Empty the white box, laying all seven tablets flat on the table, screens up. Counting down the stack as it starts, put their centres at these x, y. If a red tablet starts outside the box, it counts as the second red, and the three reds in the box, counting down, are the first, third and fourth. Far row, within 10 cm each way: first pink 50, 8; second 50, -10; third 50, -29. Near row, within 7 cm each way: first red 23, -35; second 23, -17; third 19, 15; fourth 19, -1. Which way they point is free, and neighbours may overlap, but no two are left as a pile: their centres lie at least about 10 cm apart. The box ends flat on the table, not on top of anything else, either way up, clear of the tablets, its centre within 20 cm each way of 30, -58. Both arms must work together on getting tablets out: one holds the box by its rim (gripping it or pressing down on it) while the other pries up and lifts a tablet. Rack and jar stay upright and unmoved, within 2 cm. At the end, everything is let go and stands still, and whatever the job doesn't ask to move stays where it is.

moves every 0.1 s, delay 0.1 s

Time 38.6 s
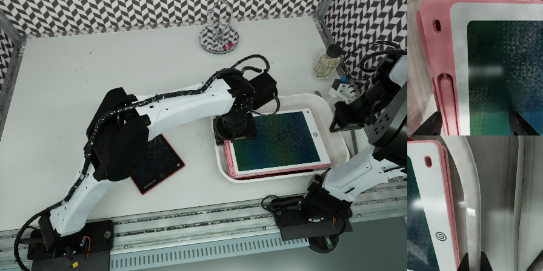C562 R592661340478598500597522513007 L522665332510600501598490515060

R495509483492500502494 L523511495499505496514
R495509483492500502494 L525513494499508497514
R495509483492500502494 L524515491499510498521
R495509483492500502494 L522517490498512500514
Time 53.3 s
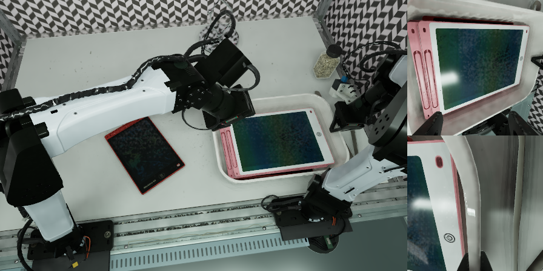C562 R592661340478598500597522513007 L522634333549585519584448515059

R495509483492500502494 L490521493493503521500
R495509483492500502494 L487522491493502522500
R495509483492500502494 L488521491493502522500
R495509483492500502494 L487518491494502518500
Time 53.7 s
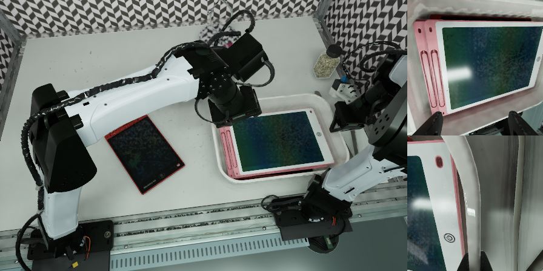C562 R592661340478598500597522513007 L525637334536593512592463515059

R495509483492500502494 L485517490495502517500
R495509483492500502494 L484515491495501516500
R495509483492500502494 L487512493497501513500
R495509483492500502494 L488512493497500511500
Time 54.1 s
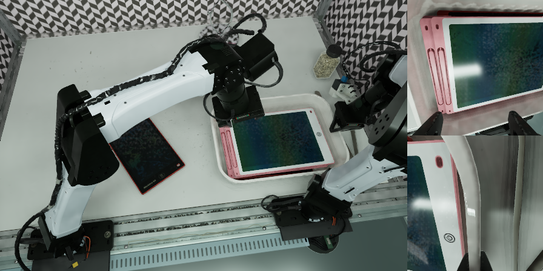C562 R592661340478598500597522513007 L525639334528596508595471514059

R495509483492500502494 L486512492498500510500
R495509483492500502494 L489510493499500508500
R495509483492500502494 L490509494499500507500
R495509483492500502494 L491509495499500507500
